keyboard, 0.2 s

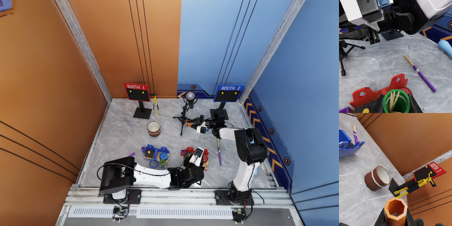R 118 725 497, -100 6 6, -1 -82 58, 21. L 159 738 297, 52 30 80, 84 -4 -54, 29. Camera 892, 0 78 63, 100 1 0

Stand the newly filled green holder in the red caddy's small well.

R> d8 f8 w1 k4 e1 x6 L> d10 f4 s3 i1 q1 j1 x6
